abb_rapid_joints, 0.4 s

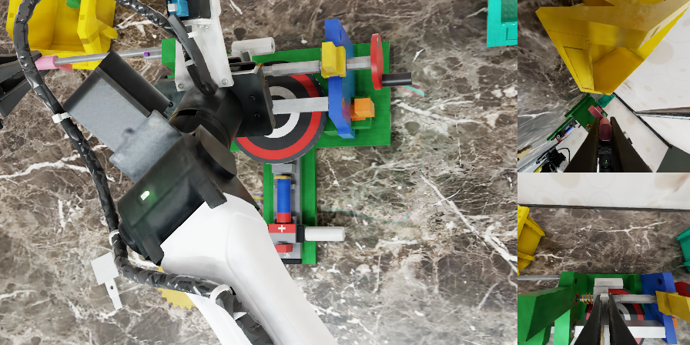R joints 44 126 111 -41 26 33, 450 24 133, 67 3 -74, 5 -100 0, 10. L joints 15 115 77 -21 55 -72, 469 299 108, 52 -70 -50, 70 1 71, 15. Camera 299 -189 692, 7 32 -95, 3 -95 -32
T_ROB_R: MoveAbsJ [43.6,126.1,111.1,-41.1,26.0,33.3], vmax, fine, tool0;
T_ROB_R: g_MoveTo 9.6;
T_ROB_L: MoveAbsJ [15.1,114.7,76.8,-21.0,54.9,-72.3], vmax, fine, tool0;
T_ROB_L: g_MoveTo 14.9;

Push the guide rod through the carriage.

T_ROB_R: MoveAbsJ [43.6,127.2,113.0,-41.0,26.9,33.4], vmax, fine, tool0;
T_ROB_R: g_MoveTo 0.0;
T_ROB_L: MoveAbsJ [15.0,115.6,76.6,-20.0,57.5,-72.2], vmax, fine, tool0;
T_ROB_L: g_MoveTo 0.0;
